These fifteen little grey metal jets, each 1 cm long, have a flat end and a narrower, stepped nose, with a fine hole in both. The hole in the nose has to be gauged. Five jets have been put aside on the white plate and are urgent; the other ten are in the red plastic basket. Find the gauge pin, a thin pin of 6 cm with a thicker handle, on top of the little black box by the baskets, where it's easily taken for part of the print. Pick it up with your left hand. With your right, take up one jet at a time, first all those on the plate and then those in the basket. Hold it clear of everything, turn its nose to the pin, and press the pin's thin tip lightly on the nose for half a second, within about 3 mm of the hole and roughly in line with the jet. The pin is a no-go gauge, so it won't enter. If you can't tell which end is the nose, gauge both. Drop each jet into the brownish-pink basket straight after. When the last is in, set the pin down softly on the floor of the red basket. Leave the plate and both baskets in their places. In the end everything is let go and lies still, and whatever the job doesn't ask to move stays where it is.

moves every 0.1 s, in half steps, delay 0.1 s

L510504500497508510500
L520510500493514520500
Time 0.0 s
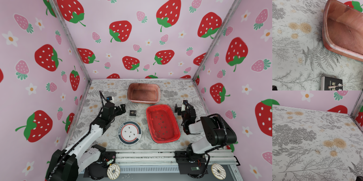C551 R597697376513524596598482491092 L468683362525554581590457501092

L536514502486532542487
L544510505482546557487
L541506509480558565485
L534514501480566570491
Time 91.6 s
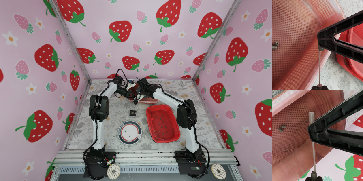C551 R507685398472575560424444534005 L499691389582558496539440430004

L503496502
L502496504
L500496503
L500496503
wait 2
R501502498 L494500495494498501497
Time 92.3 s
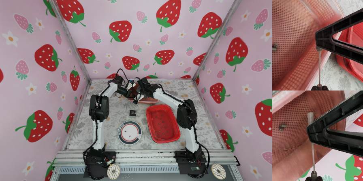C551 R507685398472575560425444534005 L500690389582557497538441429004

R503502500 L488504489489498502497
R506502502498502499500 L486506485488496503497
R509502504 L483508482485496504497
R518498499500504500517 L483510482485496504497
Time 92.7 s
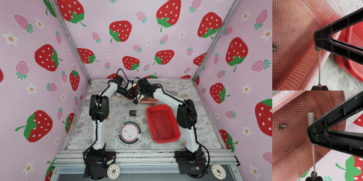C551 R507685398472575560425444535005 L500690388582557496538440429004

R528494493500504500517 L483510482485496504497
R549486469500508500510 L486508485486496505497
R569470449502510504500 L488508486488498503497
R581456416494526518500 L487506490490496503497
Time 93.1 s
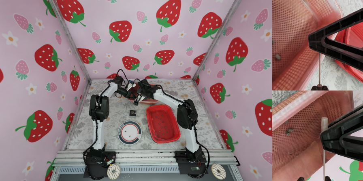C551 R509688396472576558425445536022 L500690386582557493538438431004

R589458389484538528500 L478510503495494506497
R555468378470552540500 L474510508497492508497
R516478374459560547500 L487510500498496506497
R462508371446562547500 L499508494
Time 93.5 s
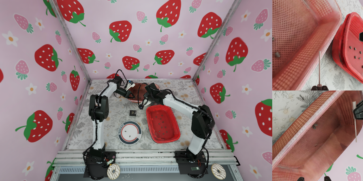C551 R520683380473578556440441553022 L498690387582557494539436433004

R429540358435560543500 L503508492
R415568355429560534500 L503506492
R409586358427562527500 L500504493
R406592363429566517500 L500504493
